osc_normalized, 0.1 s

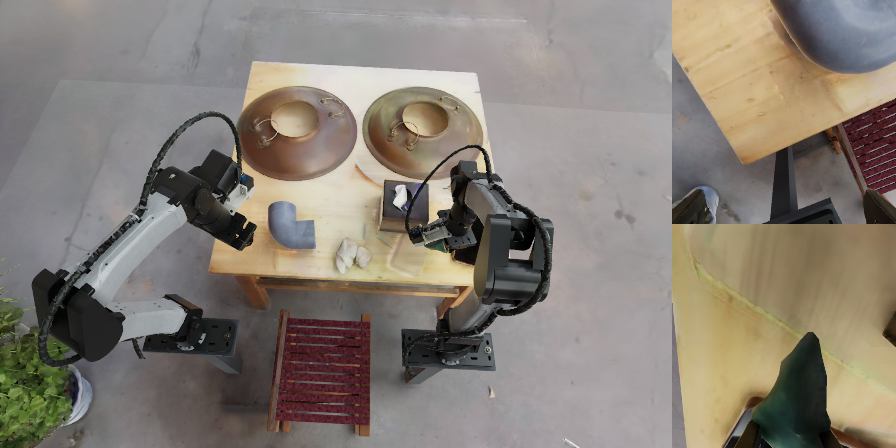R 250 -309 523, -7 0 -100, 97 22 -7, 29. L 199 205 635, 17 -9 -98, -43 -90 0, 92. Camera -193 -42 1437, 47 2 -88, 5 -100 1

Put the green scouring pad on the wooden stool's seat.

[-0.109, 0.095, -0.002, -0.002, 0.001, 0.048, 1.00, 0.000, 0.000, 0.000, 0.000, 0.000, 0.000, -0.99]
